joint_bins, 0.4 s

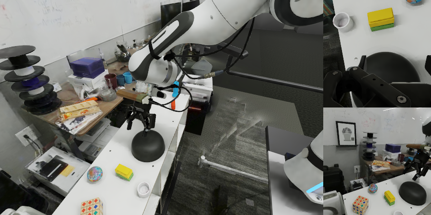R joints -3 39 4 -101 43 129 71, 643 126 128, -2 58 -81, 98 -17 -14, 88. Camera 356 477 633, 33 -70 -63, -90 -43 0

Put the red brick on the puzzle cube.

133 130 108 138 105 115 166 255
